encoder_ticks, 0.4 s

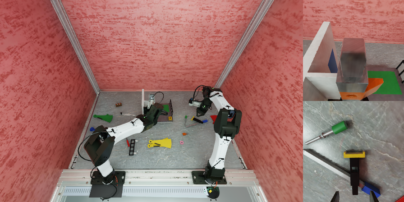R joints -5 124 108 -74 -6 -56, 416 -325 91, 0 10 -99, 77 -63 -7, 39. L joints -46 97 69 -3 -44 -23, 404 49 220, 93 3 -37, 3 -100 -1, 16. Camera -126 56 892, 64 -1 -77, 0 -100 1
1991,3456,3272,1201,1981,1415,39,1521,3154,2828,2018,1549,1791,16

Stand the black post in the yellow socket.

1991,3456,3272,1201,1981,1415,39,1525,3162,2806,2049,1553,1794,0
